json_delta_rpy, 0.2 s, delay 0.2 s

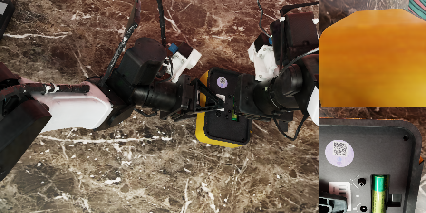R 371 -105 81, 5 33 -94, 16 -93 -32, 0. L 369 -55 45, 14 -91 -38, 6 -37 93, 40. Camera 124 -13 754, 30 8 -95, 25 -97 0

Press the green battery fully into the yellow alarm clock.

{"right": {"position": {"x": 5.0, "y": 1.4, "z": 0.8}, "rotation": {"roll": -0.2, "pitch": -0.1, "yaw": 0.0}}, "left": {"position": {"x": 0.3, "y": 0.4, "z": 0.0}, "grip": 0.25}}
